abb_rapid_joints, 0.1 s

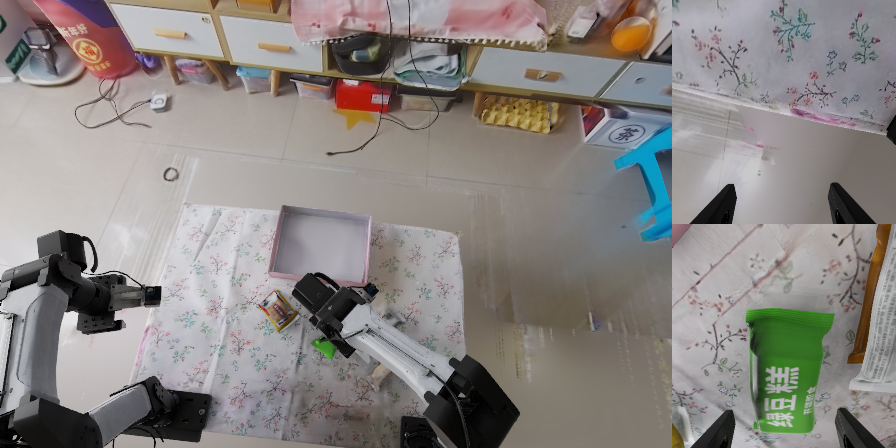R joints 53 103 71 -57 0 91, 193 -53 56, 1 1 -100, -61 -79 -1, 68. L joints 29 76 59 -74 0 105, 180 410 124, -1 0 -100, -97 -24 0, 62. Camera 70 -48 920, 41 3 -91, 10 -99 2
T_ROB_R: MoveAbsJ [53.2,103.1,70.7,-56.7,0.3,90.8], vmax, fine, tool0;
T_ROB_R: g_MoveTo 68.3;
T_ROB_L: MoveAbsJ [28.9,75.8,59.3,-73.8,-0.2,104.6], vmax, fine, tool0;
T_ROB_L: g_MoveTo 62.3;

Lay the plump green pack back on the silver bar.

T_ROB_R: MoveAbsJ [52.8,105.7,70.2,-54.5,0.1,91.0], vmax, fine, tool0;
T_ROB_R: g_MoveTo 68.0;
T_ROB_L: g_MoveTo 63.1;
